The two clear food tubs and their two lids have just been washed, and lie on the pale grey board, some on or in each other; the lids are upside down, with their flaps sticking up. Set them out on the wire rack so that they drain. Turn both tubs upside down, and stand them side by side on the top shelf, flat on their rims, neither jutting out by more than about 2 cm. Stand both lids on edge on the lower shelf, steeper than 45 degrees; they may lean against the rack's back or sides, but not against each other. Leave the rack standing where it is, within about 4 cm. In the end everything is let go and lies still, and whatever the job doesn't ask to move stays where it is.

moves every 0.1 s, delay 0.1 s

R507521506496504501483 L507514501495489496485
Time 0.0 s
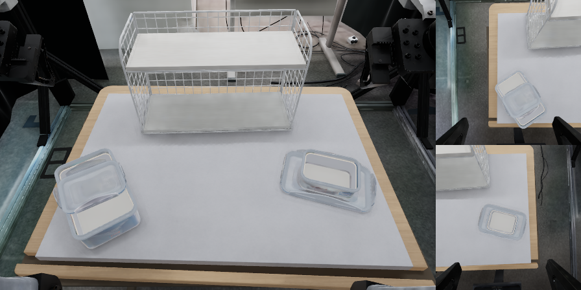C548 R567561335501589546600500497094 L428568341500588547600501497094

R513541513491508503483 L514529502491478491485
R518560516486511504473 L525547502485473489468
R521565518486513503481 L530556502482470488476
R522566517486513502473 L533560502480470490464
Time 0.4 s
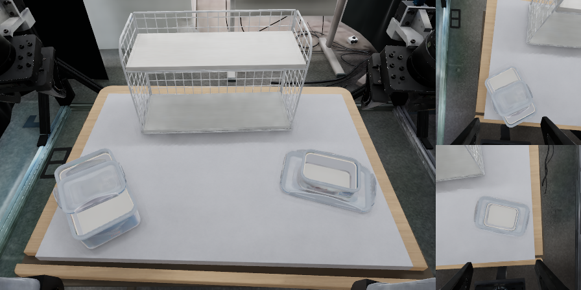C548 R569576336499595532600504491065 L435577341501593538599494512063

R522565516487513501481 L534560500480470492476
R522564515487512500485 L532556498481473496485
R520566513487512500494 L529553497482476498500
R517560507486510500500 L523544495484481500500
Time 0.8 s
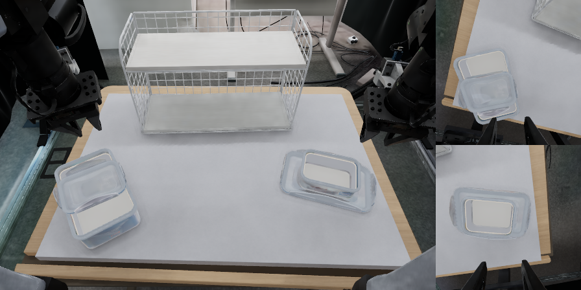C548 R574599339499599513598504479038 L447596341502599516593492535031

R514555503486508501500 L518538493485486502500
R510534501491506500500 L510523493490491502500
R507517500496504499500 L503512493494494502500
R504503500 L498504493496496502500
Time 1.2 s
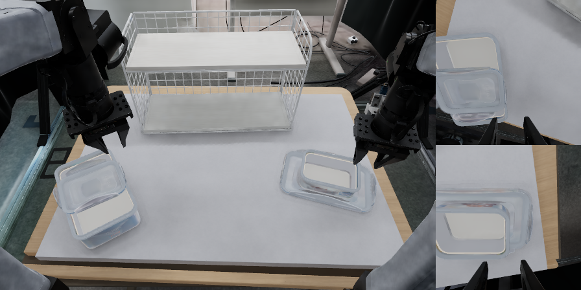C548 R577615340497600499596502472037 L453607341501600505589497546030

R503500499 L497503493496497502500
R503500498 L498503493496498502500
R503500497 L497503493496499502500
R502500497 L498503493496499502500
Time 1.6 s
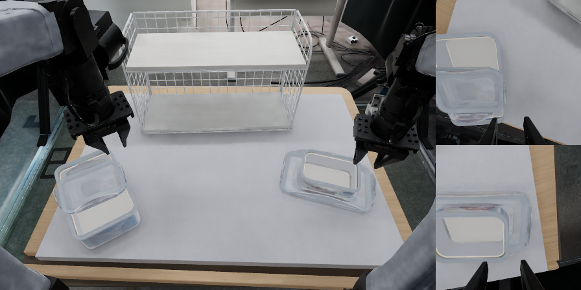C548 R578616340498600499596502471037 L453607341501600505588497548030

R501500498 L498503493496500501500
R500500498 L499502494
L499501496
L500501498
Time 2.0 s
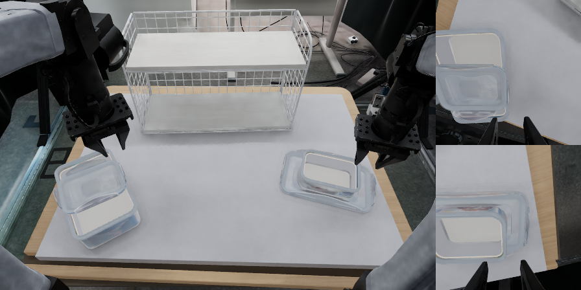C548 R578615340499600499595501470037 L453608340500600502587499549030

hold
hold
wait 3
R502512505502499500500 L501512505503500499500
R504524511505499499500 L502524509506500499500
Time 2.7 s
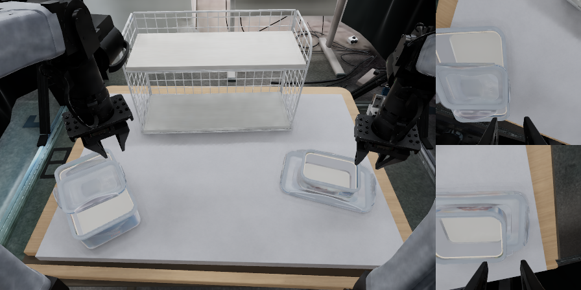C548 R578616340499600499595501470037 L453608339499600501587500549030

R504531510504499499500 L502530509506500499500
R503532510503499500500 L502526511507500499500
R501530506501498500500 L502521509505500499500
R499529501499498501500 L501521504503500500500
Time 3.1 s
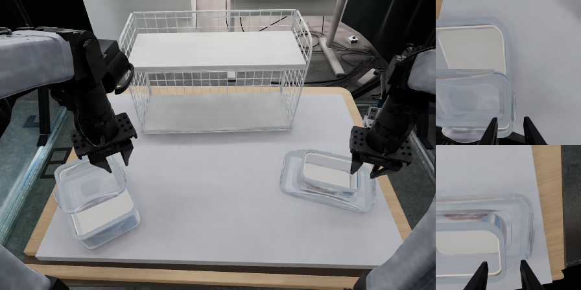C548 R579624340499600499595501470037 L452619338499600500587501549030

R499520501 L501513504
R500512503 L501507505
R501505505 L502500508503500499500
R500504504 L501499507503500499500
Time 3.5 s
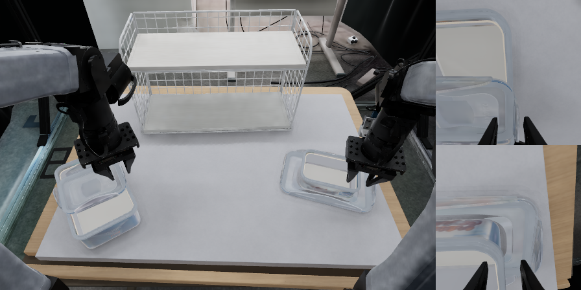C548 R578629339498600498595501470037 L452623337499600500587501549030

R500504502 L501499506
R499504502 L501499506
R499504501500499501463 L501499504502500500470
R499503501500499501463 L501499503501500500470
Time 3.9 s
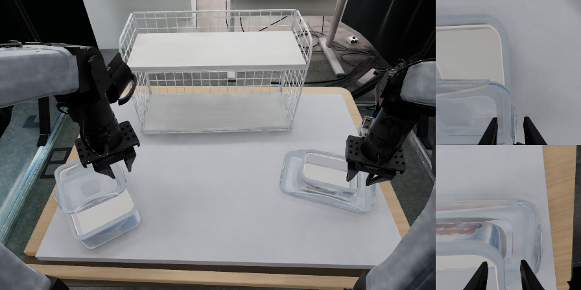C548 R579630339499600499596501470026 L452623338499600501587500549021

R499501500500500500486 L500499502501500500490
R500501500500500500492 L501499502501499499495
R500501500500500500492 L501499502501499499495
R500501500500500500492 L502499502501500499495
R498491495497500501492 L501492498499500500495
R497481490495500501492 L500484494497499500495
R497471492496500501492 L501477498499499499495
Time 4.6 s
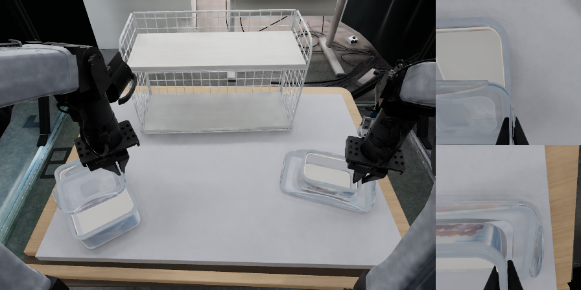C548 R578630339498600498596501471009 L452622338499600501587501549006

R498464495 L502473502501499499495
R501459502502500500492 L501480501
R502457506505500499492 L500486498
R501464505505500498492 L499491496
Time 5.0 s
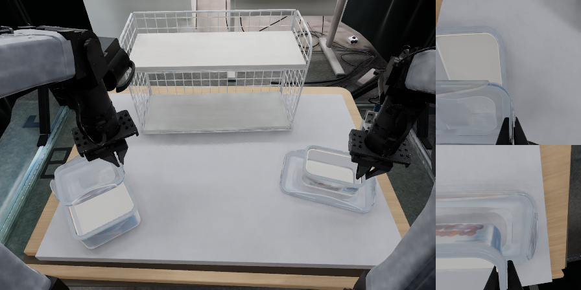C548 R578624339497600495596501471009 L453618340499600502587500549006

R501473502504500499492 L500492496
R500482499 L500492498
R499485499 L500492498
R500484501 L500492499
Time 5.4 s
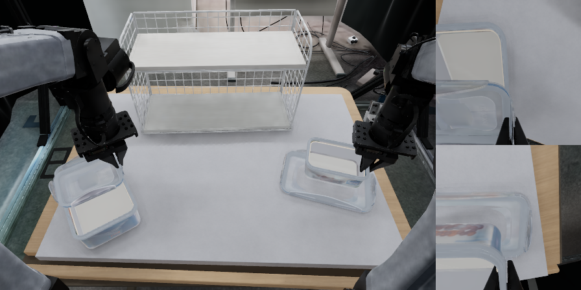C548 R579620340498600496596501471009 L452617339499600501587501549005

R501485501503500499492 L500493500
R501486502503500499492 L500495500
R501490501 L500498500
R500495501
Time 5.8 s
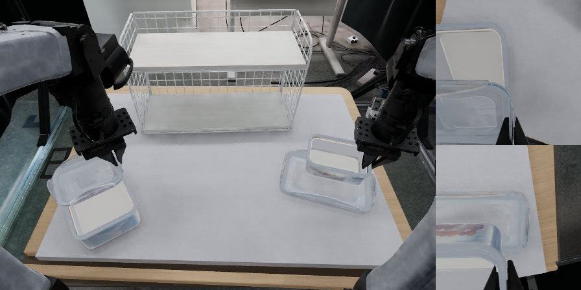C548 R579617340498600499596501471009 L453615339499600502587500549005

hold
hold
hold
hold
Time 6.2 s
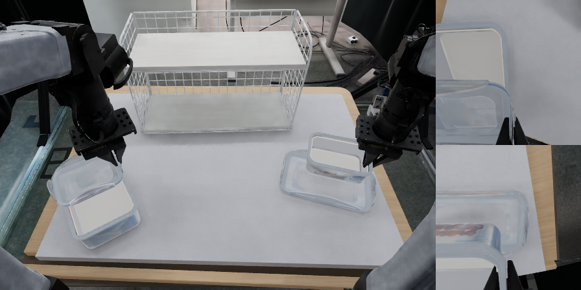C548 R579616340498600499596501471009 L453615339500600502587500549005

L502501503502521504496
L503502505504541508496
L505502506505553511496
L505502507506555512496
L504504506505554513496
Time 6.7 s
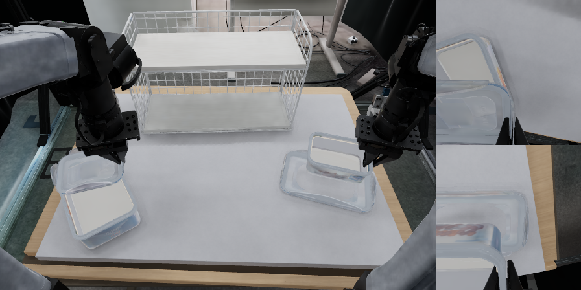C548 R579616340498600499596501471009 L455615339496600506598503519005

L504505507504552514496
L505505509504552515496
L506505510504551515496
L507505512504551515496
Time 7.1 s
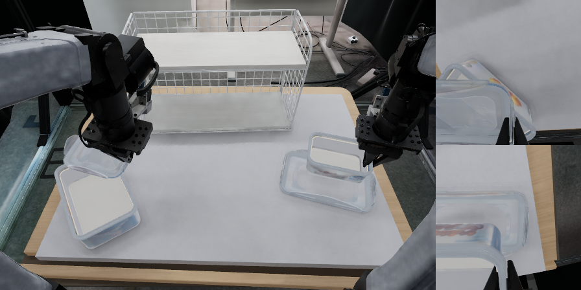C548 R579616340498600499596501471009 L457616340489599513594514469005

L508505513505550515496
L511504515505551515496
L512505517506551515496
L515504521507551514496
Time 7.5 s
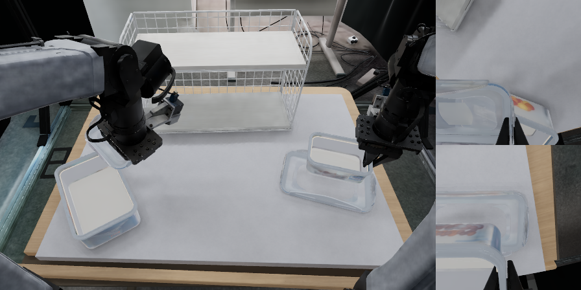C548 R579616340498600499596501471009 L460617342486597522567525430005

L516505523508551514496
L520504529511550514496
L523504534514549514496
L524504542518542511496
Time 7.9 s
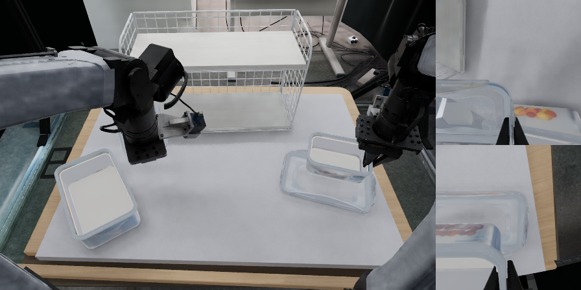C548 R579616340498600499596501471009 L465618347488593534523535409005

L524505548521536508496
L520506552523526504496
L517508555524518501496
L512509555524509499496
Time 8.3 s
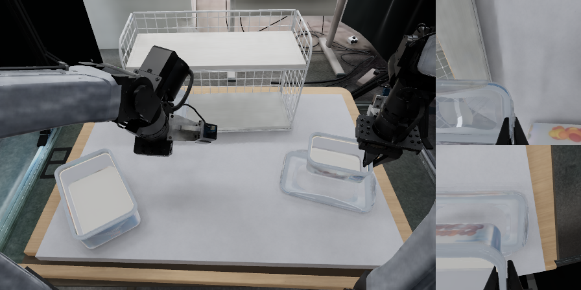C548 R579616340498600499596501471009 L471619358497586552491551415005

L506507556524503496496
L503503553524500495496
L501501550524498494496
L499499545524497494496
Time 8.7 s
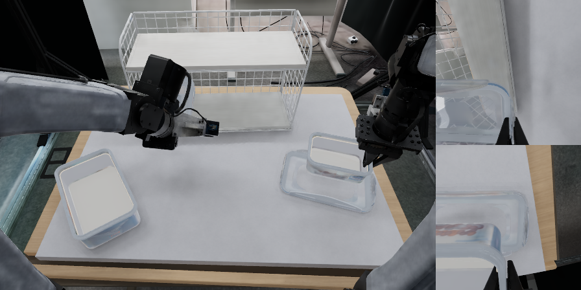C548 R579616340498600499596501471009 L472623372501575566489566426005

L498499541523495494496
L497498538522494494496
L496497536521494494496
L495498535520495494496
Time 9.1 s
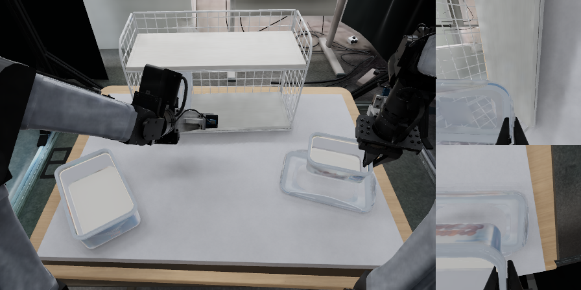C548 R579616340498600499596501471009 L472624382501563578495578437005

L494500534518495495496
L495504535516496497496
L496506537515498498496
L497506539514499499496
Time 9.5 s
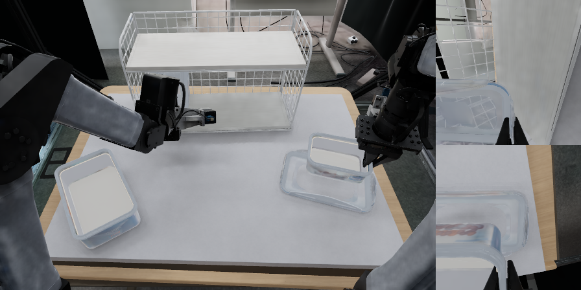C548 R579616340498600499596501471009 L470628390500554584500584446005

L498502540514499499496
L499500537513499499496
L499501532511500499496
L499499523508500499496
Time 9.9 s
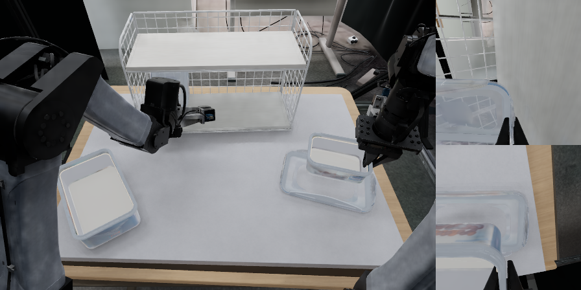C548 R579616340498600499596501471009 L469632400498548588501588452005

L499497515507500499496
L500495510506500499496
L501496508506500499496
L500497508505500499496
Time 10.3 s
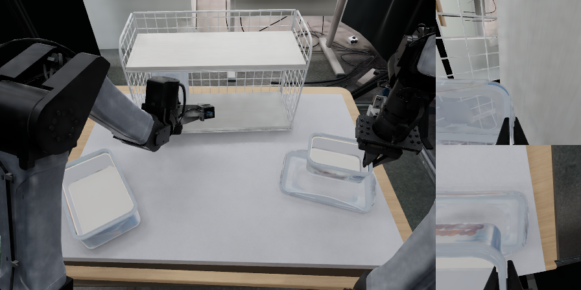C548 R579616340498600499596501471009 L468632403497547588501589453005

L500497508505500499496
L500498507505500500496
L500497505504500500496
L499496503503500500496
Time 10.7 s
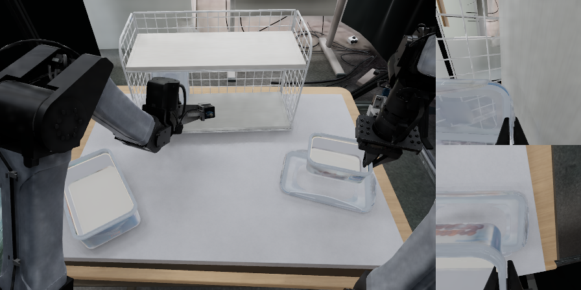C548 R579616340498600499596501471009 L469632404498544590501590456005

L500496502
L499498501
hold
hold
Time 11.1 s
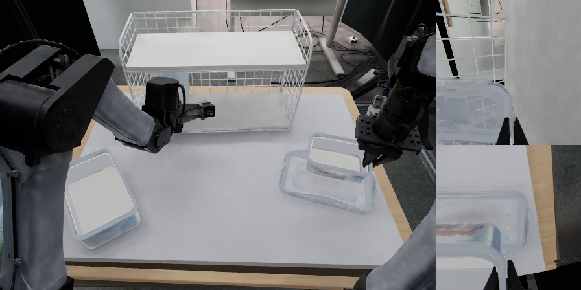C548 R579616340498600499596501471009 L469631405498542591501591458005

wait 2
L500504501
L500507502
L499512504499500499496
L498515504
L498509502498500500514
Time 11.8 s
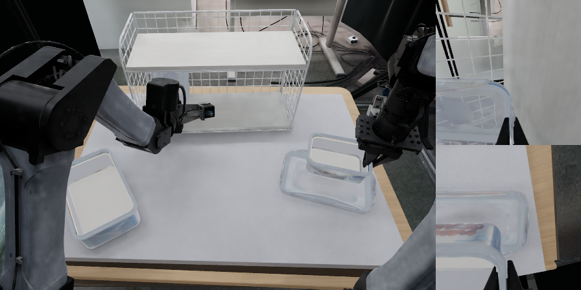C548 R579616340498600499596501471009 L468633406498542591501591458005

L500502501498500500513
L502493502500501499523
L501495499498501500513
L501495488498500499507
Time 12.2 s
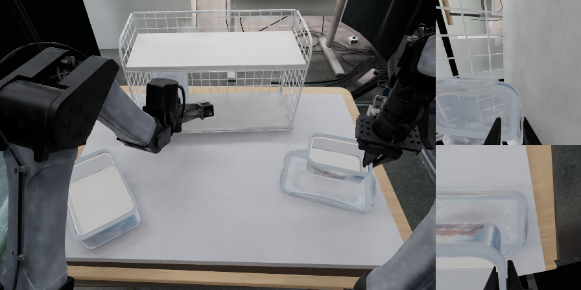C548 R579616340498600499596501471009 L468633408497541591502591459026

L501497477498500499500
L501498465497500499500
L502499459496500498500
L506498459493500495500
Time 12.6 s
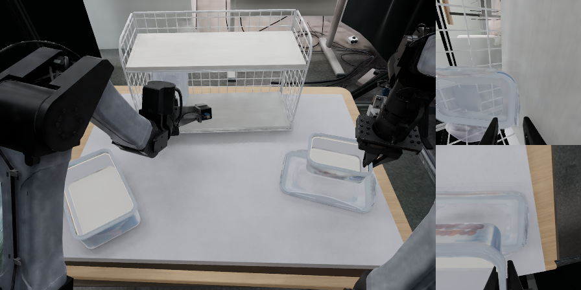C548 R579616340498600499596501471009 L467633402497542591502591458029

L507498460492500492500
L506495464490499488511
L505495467488498485511
L507496468485498482513
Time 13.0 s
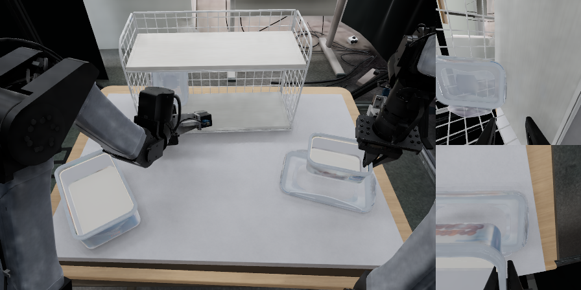C548 R579616340498600499596501471009 L468631392499547588508588454037

L508499465483497480508
L508501457478496476511
L508501451474495473507
R475496502504499509492 L509496444470493469511
